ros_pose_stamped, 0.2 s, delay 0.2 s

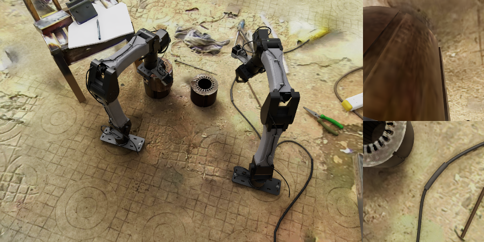R 367 -137 213, 16 29 -94, 83 -55 -3, 58. L 268 260 183, 10 14 -99, -94 33 -6, 61. Camera -460 -131 1135, 49 16 -86, 32 -95 0
right_pose: {position: {x: 0.3671, y: -0.1369, z: 0.2131}, orientation: {x: -0.869, y: -0.466, z: -0.139, w: 0.091}}
right_gripper: {position: 0.0580}
left_pose: {position: {x: 0.2678, y: 0.2602, z: 0.1826}, orientation: {x: -0.580, y: 0.810, z: 0.025, w: 0.082}}
left_gripper: {position: 0.0609}

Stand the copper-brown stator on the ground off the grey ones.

right_pose: {position: {x: 0.3664, y: -0.0751, z: 0.2273}, orientation: {x: -0.870, y: -0.434, z: -0.191, w: 0.133}}
right_gripper: {position: 0.0569}
left_pose: {position: {x: 0.2674, y: 0.2530, z: 0.1804}, orientation: {x: -0.548, y: 0.835, z: -0.032, w: 0.039}}
left_gripper: {position: 0.0618}
